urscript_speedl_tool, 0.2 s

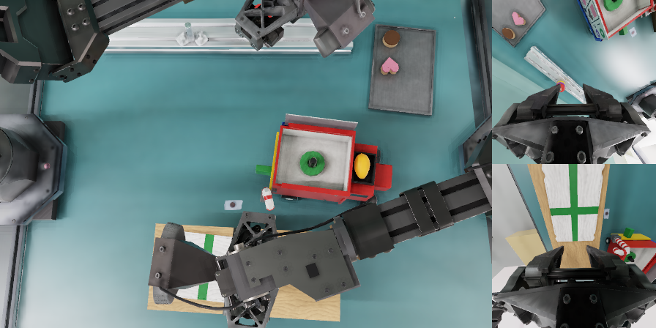R -16 663 -8, 0 100 0, 12 0 99, 53. L 29 616 354, -3 100 -2, -69 -3 -72, 51. Camera 796, -4 97 23, 100 4 0

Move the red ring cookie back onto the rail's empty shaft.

speedl(in_tool([0.000, 0.000, 0.000, 0.00, 0.00, 0.00]), a=5) # right
rq_move(72) # right
speedl(in_tool([-0.117, -0.073, 0.058, 0.02, 0.00, -0.32]), a=5) # left
rq_move(77) # left
